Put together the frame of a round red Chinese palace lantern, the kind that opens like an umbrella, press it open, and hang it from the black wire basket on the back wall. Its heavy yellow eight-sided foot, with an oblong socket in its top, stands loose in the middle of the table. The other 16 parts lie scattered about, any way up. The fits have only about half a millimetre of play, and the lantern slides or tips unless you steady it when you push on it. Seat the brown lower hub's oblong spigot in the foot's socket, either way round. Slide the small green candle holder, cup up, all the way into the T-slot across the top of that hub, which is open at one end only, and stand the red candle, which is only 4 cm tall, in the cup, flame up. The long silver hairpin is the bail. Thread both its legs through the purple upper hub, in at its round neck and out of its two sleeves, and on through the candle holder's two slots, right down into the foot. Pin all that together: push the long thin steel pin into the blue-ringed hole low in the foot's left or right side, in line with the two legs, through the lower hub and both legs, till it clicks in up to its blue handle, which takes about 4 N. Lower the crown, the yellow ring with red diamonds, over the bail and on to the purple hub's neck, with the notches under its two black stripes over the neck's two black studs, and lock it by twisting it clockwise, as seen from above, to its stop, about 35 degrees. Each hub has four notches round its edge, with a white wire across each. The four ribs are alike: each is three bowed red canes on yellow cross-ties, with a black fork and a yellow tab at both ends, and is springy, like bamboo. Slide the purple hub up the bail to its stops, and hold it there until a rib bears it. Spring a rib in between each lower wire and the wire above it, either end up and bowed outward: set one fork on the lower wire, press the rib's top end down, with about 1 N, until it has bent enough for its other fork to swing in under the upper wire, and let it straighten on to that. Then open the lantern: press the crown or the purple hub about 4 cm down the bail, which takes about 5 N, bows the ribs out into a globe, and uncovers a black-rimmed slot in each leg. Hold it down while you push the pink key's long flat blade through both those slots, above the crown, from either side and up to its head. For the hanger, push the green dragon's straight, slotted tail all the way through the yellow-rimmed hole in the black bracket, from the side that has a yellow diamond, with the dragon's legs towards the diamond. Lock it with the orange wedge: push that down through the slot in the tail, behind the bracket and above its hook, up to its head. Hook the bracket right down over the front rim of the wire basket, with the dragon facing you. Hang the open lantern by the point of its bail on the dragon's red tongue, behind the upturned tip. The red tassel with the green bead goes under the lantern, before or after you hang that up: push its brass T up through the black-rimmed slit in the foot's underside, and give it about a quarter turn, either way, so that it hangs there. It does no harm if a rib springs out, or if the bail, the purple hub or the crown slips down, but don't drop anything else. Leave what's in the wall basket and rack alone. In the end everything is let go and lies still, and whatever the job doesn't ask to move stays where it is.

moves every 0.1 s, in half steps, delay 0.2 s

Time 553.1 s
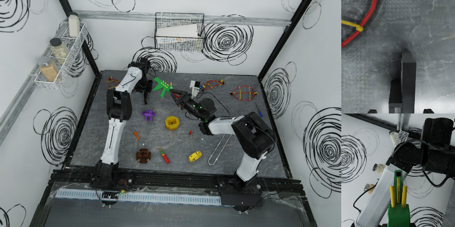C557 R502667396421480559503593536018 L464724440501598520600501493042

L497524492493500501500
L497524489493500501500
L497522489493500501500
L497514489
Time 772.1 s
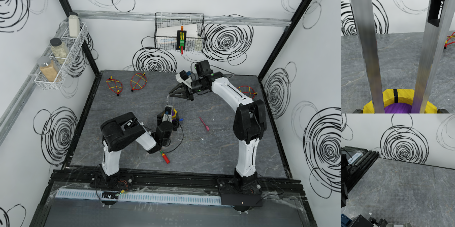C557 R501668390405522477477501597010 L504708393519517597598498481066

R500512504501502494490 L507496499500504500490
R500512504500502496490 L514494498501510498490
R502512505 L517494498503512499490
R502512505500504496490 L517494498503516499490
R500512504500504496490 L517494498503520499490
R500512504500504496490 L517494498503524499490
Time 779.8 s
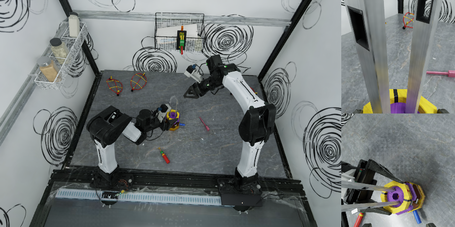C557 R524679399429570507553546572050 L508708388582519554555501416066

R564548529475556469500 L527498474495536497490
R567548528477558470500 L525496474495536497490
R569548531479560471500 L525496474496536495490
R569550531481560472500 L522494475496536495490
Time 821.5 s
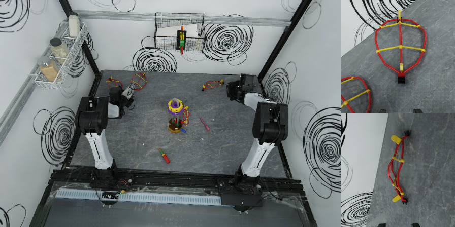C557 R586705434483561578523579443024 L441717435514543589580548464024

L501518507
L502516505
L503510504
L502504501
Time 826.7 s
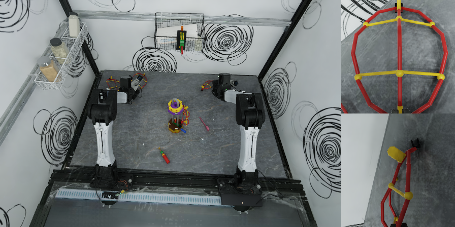C557 R576723457497557582527580446004 L444726453504559581576550460004

R498478486498480499497 L491438435506524523496
R499476484498478499497 L487444421504526527496
R500476482498478499497 L489442418504526527496
R499476479498478499497 L490448414503526529496
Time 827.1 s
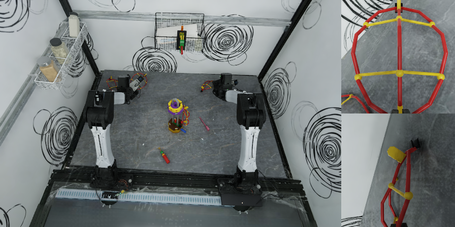C557 R576723457491557582530579447004 L443719445506559581566558453004

R499476479498478499497 L496462408500528530496
R499476479498476499497 L502470404498528530496
R498476481498476499497 L505474403496528529496
R499476479497478501497 L508478412497526528496
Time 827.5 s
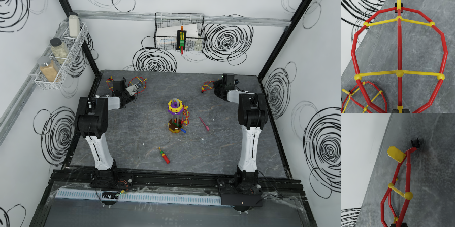C557 R576723456485557581535579450004 L442713433508559580551567446004

R498476478497476501497 L513476410497528528496
R499474477497476501497 L517480407494528529496
R499476477498478499497 L516484413492526528496
R499476477498476499497 L522486410492526528496
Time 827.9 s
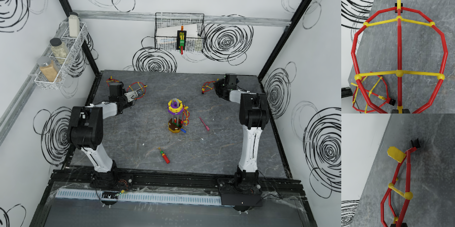C557 R576723455479558579539579452004 L442709421508561579535572440004

R497476476497476501497 L525490405492528532496
R499476477497476501497 L520496409492524529496
R499476477497476501497 L520494409491522531496
R497476476497474501497 L521492407491522534496
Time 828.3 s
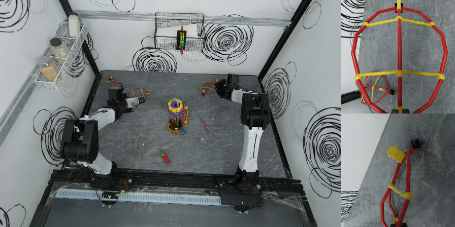C557 R576723454473558577542579456004 L446705409510563577516575436004

R496474478497476501497 L518498413492520529496
R496474478497476501497 L517496410491520531496
R496474478497474501497 L516498409490520533496
R497474480497476501497 L514502417491516531496
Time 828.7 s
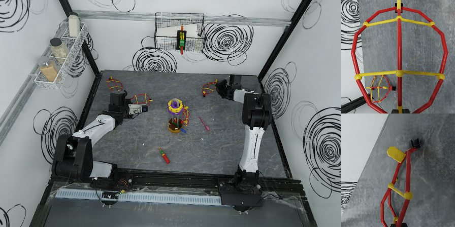C557 R576723452466558574546579459004 L450701398510564576498576435004

R497474480497476501497 L523492424496518525496
R495474479499474502497 L529486432501518521496
R496474482499476502497 L527488444502516514496
R497476480500474504497 L518492448499514515496
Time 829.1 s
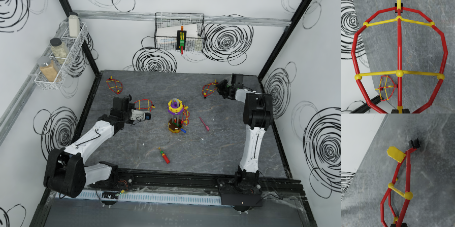C557 R576723450460559570550578463004 L456696389511565575481576437004

R497476480500472504497 L509500453496510516496
R497478480500470504497 L510500451497510519496
R498478483502468505497 L513490453500510518496
R498480486502468505497 L513484457502510514496
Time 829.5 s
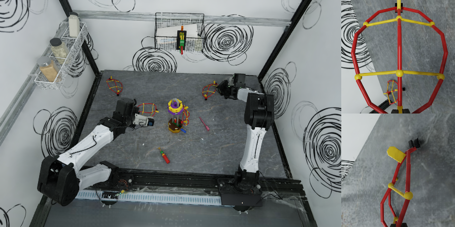C557 R576723448453560565554578467004 L461694383514565574471574440004

R498486486502468505497 L510482463502508514496
R498488486502470505497 L509480466503508513496
R497488485502472505497 L508480468503506513496
R497486485502474505497 L506480467503506513496
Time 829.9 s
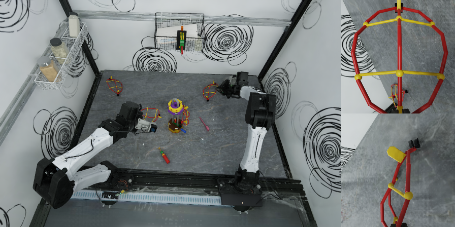C557 R576722447446560559557578473004 L465693377515567573462572442004

R498484486503474506497 L506480467503506513496
R499482488503474508497 L506480467503506513496
R499482488503476508497 L506482467503506513496
R498482486503476508497 L508482468503506513496
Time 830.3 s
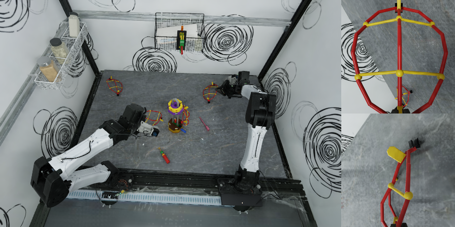C557 R576722446441560553560577479004 L469691373515567573453570445004

R498484483503476508497 L507482470503504513496
R496488487504474509497 L509480469503506511496
R499494488505474507497 L512482468502506510496
R501498494504480509497 L504488462499502520496
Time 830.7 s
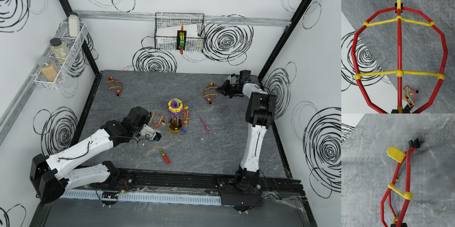C557 R576723445436560548562577485004 L473688368516567573445567450004

R505504496503486508497 L496490455498500530496
R505502496501492507497 L510486451500504531496
R504502493499494506497 L524482449500510530496
R504500493498496504497 L535476450502514526496
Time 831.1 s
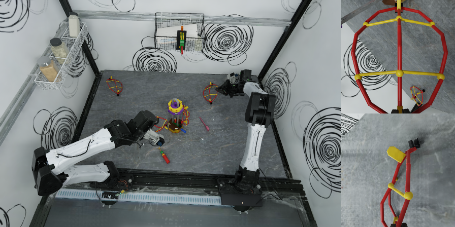C557 R576723446432558545561579491004 L478685362514569571434560455004

R504500493498496504497 L518482464502508519496
R504500493497496505497 L521480468502508517496
R504500493497496505497 L526480466503510520496
R504500493 L544476462504514522496
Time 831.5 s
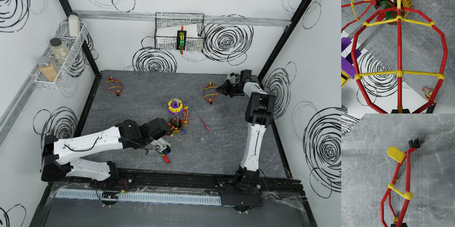C557 R576723446432558545561579491004 L487682355515570569424553462004

R504500493 L534482466502512519496
R502498496 L529482470503510520496
L529480470503510520496
L539478468503512520496
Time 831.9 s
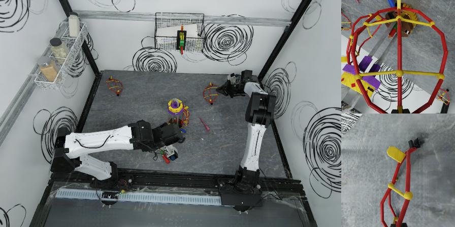C557 R577723445430557543560580491004 L497679349516572568417547471004

L533482472503512520496
L508488484503506515496
L500490487503504515496
L499490488504504513496
